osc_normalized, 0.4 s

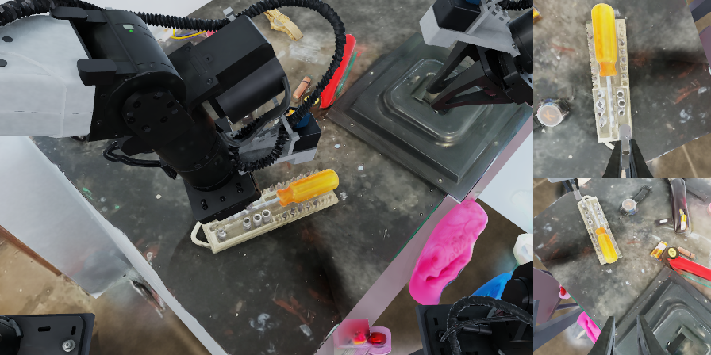R 242 -217 189, 3 63 -78, 100 -1 2, 20. L 147 18 116, 7 -29 -96, -95 -31 3, 7. Camera -85 -1 569, 50 -3 -87, -3 -100 2

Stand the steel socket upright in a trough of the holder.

[0.001, 0.002, 0.000, 0.000, 0.000, 0.000, 0.59, -0.011, 0.001, -0.075, 0.096, 0.021, 0.028, 1.00]
